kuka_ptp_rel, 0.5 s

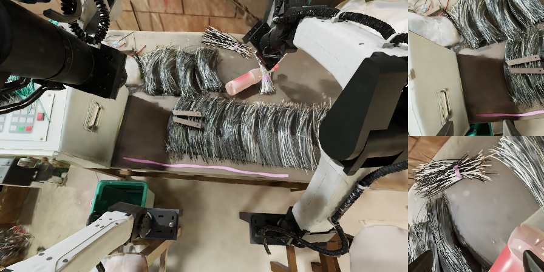R joints 6 120 102 -34 -8 48, 547 -128 130, 59 20 -79, -46 -72 -52, 84. L joints -9 72 97 -82 -11 11, 270 200 323, 55 11 -83, -21 -94 -26, 46. Camera 60 16 552, 37 4 -93, 4 -100 -3

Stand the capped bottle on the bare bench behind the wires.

R: PTP_REL {A1 4.31, A2 6.44, A3 15.32, A4 -23.29, A5 7.08, A6 14.94}
R: GRIP(84.3)
L: GRIP(45.7)
